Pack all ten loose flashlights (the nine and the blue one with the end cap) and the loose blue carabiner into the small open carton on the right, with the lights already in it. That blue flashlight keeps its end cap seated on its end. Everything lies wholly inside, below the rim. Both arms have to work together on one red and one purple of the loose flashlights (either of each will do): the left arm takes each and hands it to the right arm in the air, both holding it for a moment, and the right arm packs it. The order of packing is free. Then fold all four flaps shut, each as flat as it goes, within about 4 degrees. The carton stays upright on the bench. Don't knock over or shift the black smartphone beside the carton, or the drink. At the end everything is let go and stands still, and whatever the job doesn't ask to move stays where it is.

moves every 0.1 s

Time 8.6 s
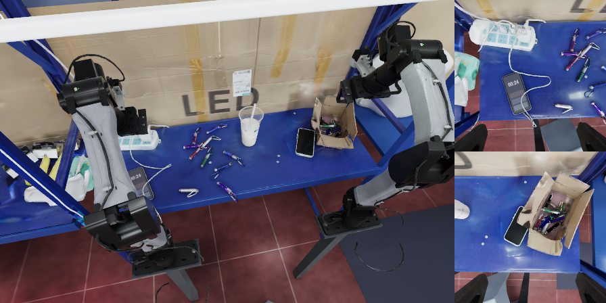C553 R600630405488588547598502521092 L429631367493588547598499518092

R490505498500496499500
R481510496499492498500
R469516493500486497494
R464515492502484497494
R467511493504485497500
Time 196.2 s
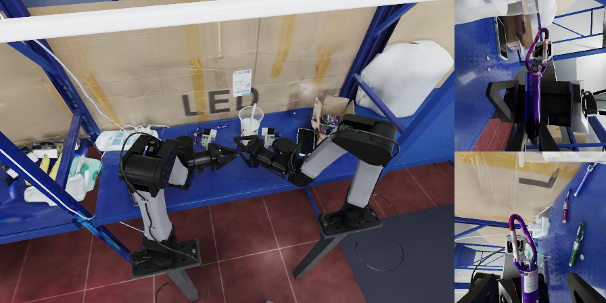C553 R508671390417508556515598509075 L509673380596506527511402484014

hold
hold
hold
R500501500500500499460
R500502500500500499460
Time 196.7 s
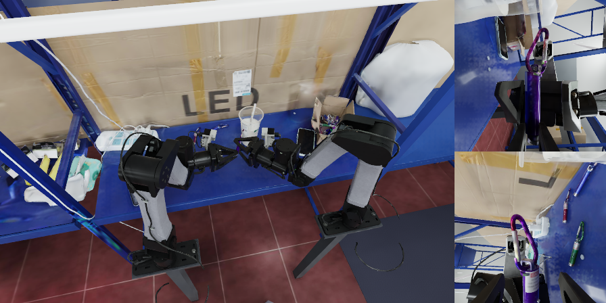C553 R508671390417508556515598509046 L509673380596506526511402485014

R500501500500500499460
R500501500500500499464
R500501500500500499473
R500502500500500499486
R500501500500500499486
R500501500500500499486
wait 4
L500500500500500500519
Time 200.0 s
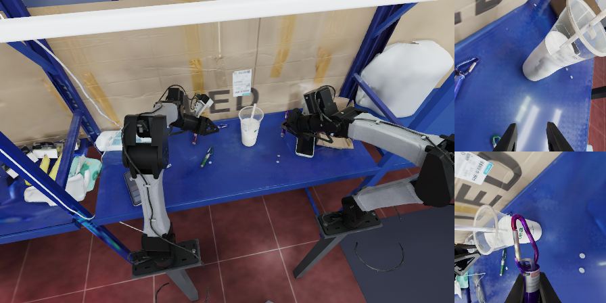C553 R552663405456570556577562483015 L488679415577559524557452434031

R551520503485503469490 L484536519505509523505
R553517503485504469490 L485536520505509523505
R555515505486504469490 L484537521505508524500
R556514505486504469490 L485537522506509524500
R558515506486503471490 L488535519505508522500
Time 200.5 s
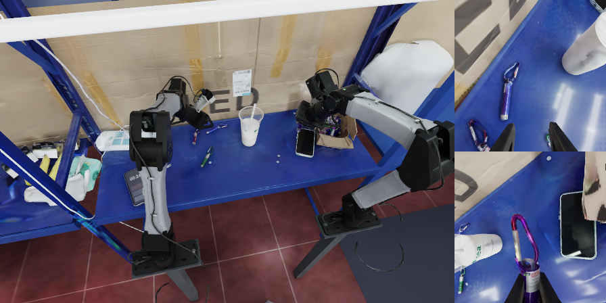C553 R569664411484586549591532474015 L481684428559574530561483423036

R558515507486501472490 L490534517503508520500
R550515504488500476490 L491533511501506516500
R547515505488498478490 L493530507499505512500
R547515507488497479490 L495529502497504509500
R550514511489497479490 L498527502496503507500
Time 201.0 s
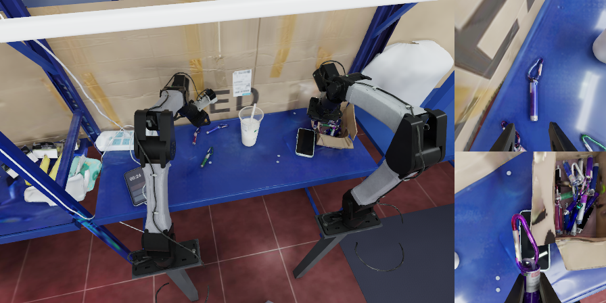C553 R585666417505591541596507472015 L477687435547581535558501419036

R551514513489497479490 L500526499495502504500
R550514512488496480490 L502525496494502502500
R549514513488495480490 L503525494493502501500
R538512506490496484490 L503524493492501501500
R534512504490497486490 L504524493492501500500
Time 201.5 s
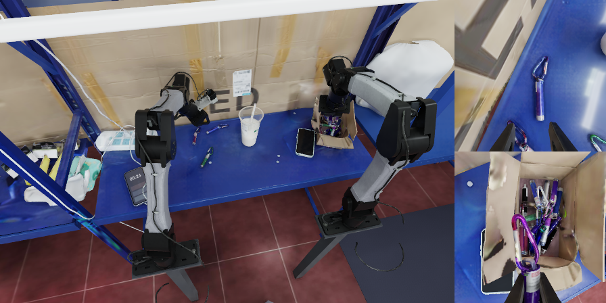C553 R601669425521591535596487477015 L477688436545582536557504418036

R530510503491497487490 L504524493492501500500
R531510505491498488490 L504521493493501500500
R529511503491499488490 L502513494495501500500
R525510502492499490490 L501503497
R521510500493500491490 L500497500
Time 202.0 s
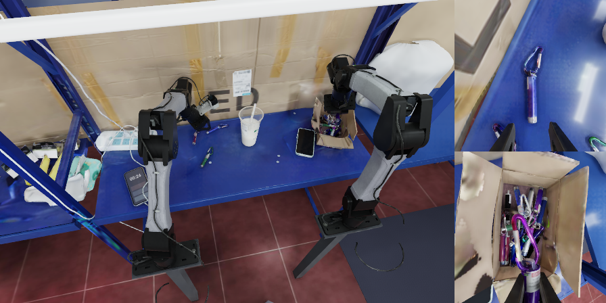C553 R608670429529590532595476482015 L478694434545584529556499417036

R519509499493501493490 L500497501
R517509499494501493490 L500498501
R517509500494501494490
R517509499494501494490
R517509500494502494490
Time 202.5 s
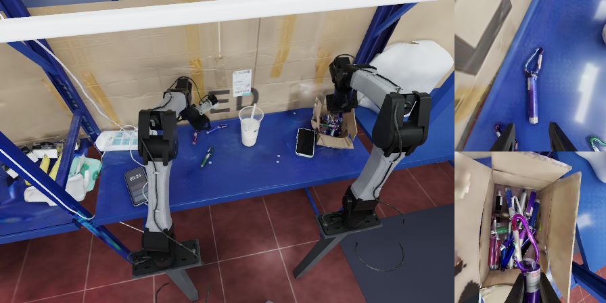C553 R612670430533590531594471484015 L478694434545584530556499417036

R515509499495502495490
R512508498495502495490
R510508497496502496490
R508508497496503497490
R508508497496503497490
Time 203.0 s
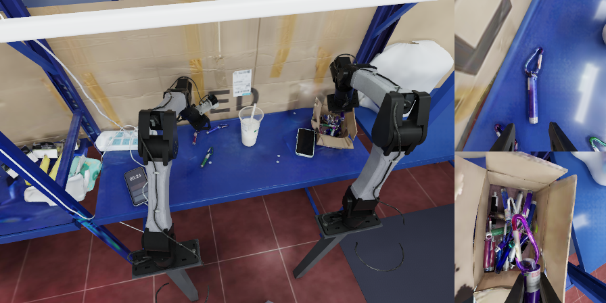C553 R613670430534589530594469485015 L478694434545584530556499417036

R508508497496503497490
R507508496497503498490
R505505496498502499490
R503502496
R501502496
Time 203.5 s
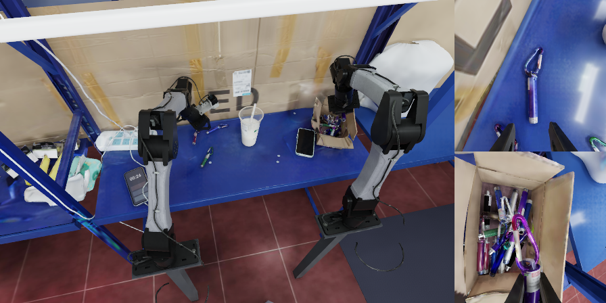C553 R615672431537589528593466484015 L478694434545584530556499417036

R500502496
R500502497
R499502497
R499502497
R499502498
R500502498
R500502498
R500502498
R500501498
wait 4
R500509501 L502507501500498500500
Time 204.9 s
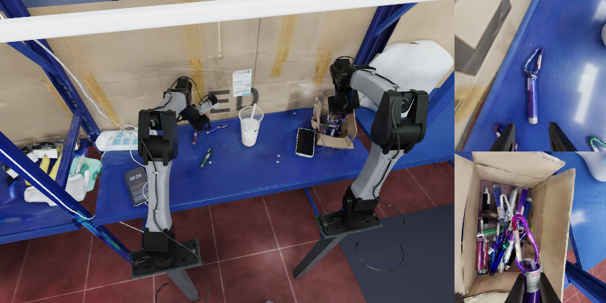C553 R616673430537589527593466484015 L478694434545584530556499417036

R501518501 L504515501
R502531503 L504520501
R503534509503501500490 L504522502
R503533515505500500490 L503520504
R502530517506500500490 L502520505501497500500
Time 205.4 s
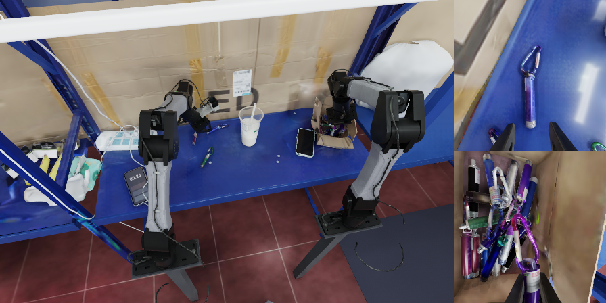C553 R617685426538590521592465485015 L478697434545584530556499417036

R502525516506500500490 L501522504
R501519515507499500490 L501522503
R501515515506499500490 L501521503
R501513514506499500490 L501520502
R501512513505498500490 L501521501
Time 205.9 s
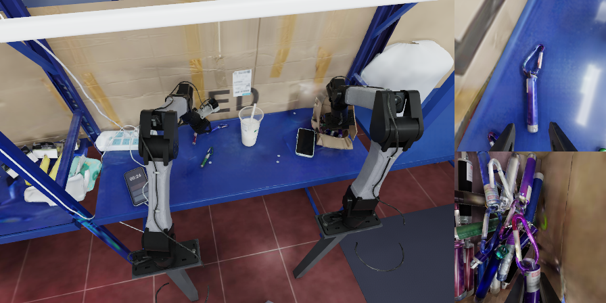C553 R618691426538590523592465483015 L478698434545584531556500417036

R501514511504498500490 L501521501
R500513509503498500490 L501521501
R500513509502498500490 L501521501
R499509510502498500490 L501520500
R499506511503498500490 L501520500
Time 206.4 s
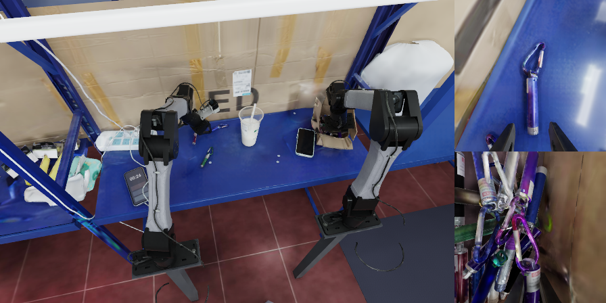C553 R618695426538590523592465483015 L478700434545583531556500417036

R499504511503498500490 L501520500
R499503510503498500490 L501519501
R499503510503498500490 L501518501
R499503509503497500490 L501518500
R499503508502498500490 L501517501
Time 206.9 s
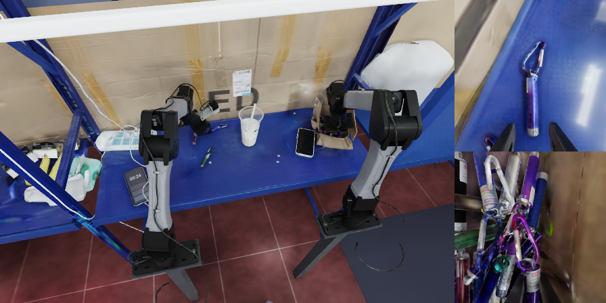C553 R618695427538589525592466482015 L478701434545583531557500418036

R499502505 L501517500
R499501504 L501515500
R499499503 L500509500
R499499502 L499503502
L498501501
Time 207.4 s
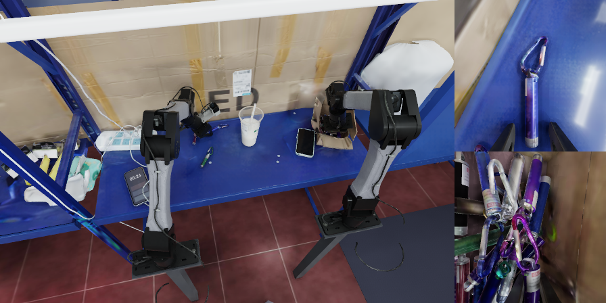C553 R618696428538589526592466483015 L479704435545584531558499418036

L498501500
hold
hold
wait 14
R500500499500500500514 L500501499500500500464
R500500499500500500509 L500501499500500500464
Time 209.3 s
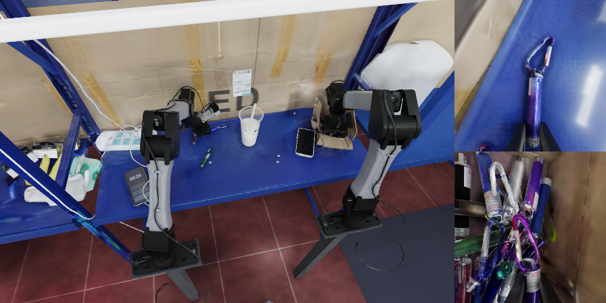C553 R618696429537589526593466483020 L478704435544584532558500419014

R500500499500500500507 L501501498499501499484
L501501497499501499488
L502501497499501499488
L502501497499501499488
L502501497
R498487500 L501489495
R495474500 L500477493
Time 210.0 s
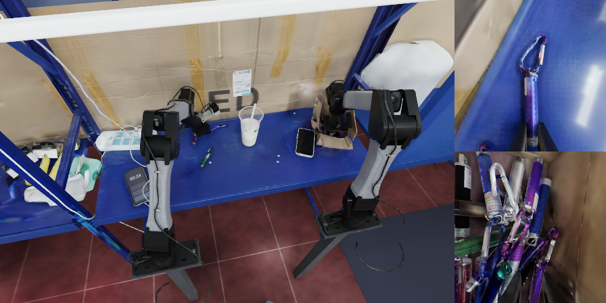C553 R618695429537589526593466483023 L478704435544584532558500419012

R494459501 L498470482
R493451498 L496463470
R493447493 L495457461
R493456489 L497455472504501499490
R482462484500501504500 L499452479505499496490
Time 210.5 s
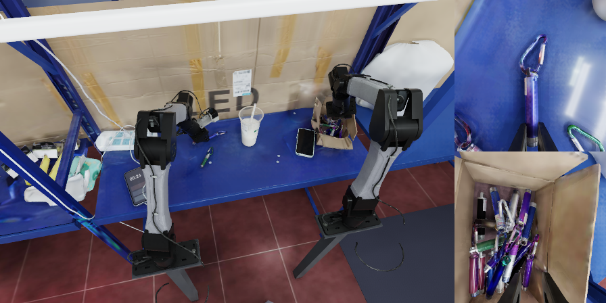C553 R617680433537589528593467483023 L478701421544587524558494419012

R472467480500501507500 L502452481505498492490
R462466479502501510500 L504452475503497489490
R456469480504501513500 L508454481502495486490
R454475479505502515500 L512457488501494484490
R453481478505503516500 L515462492500493483490
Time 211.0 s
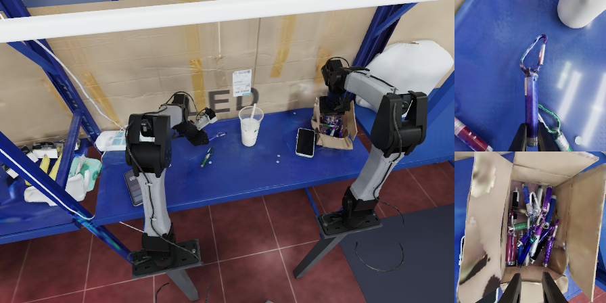C553 R603672429526591532596478483023 L479695412550583523560485421012

R462486481504503513500 L513467495500494485490
R462489479504503514500 L513466495500494485490
R461491477503503515500 L514462496501493483490
R456492474503502517500 L515461495501493482490
R466493478502502514500 L512461500503494485490
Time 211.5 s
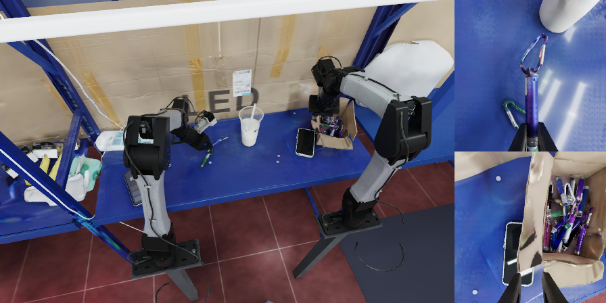C553 R587668424511592537598495482023 L483695405560578517563467429012

R466495478503502516505 L514460502504494483490
R463496478505502519505 L516459501503493481490
R463496479505502519500 L515460499503493481490
R459492482508501523507 L517458499502492479490
R458491484509501526506 L519457498501490477490
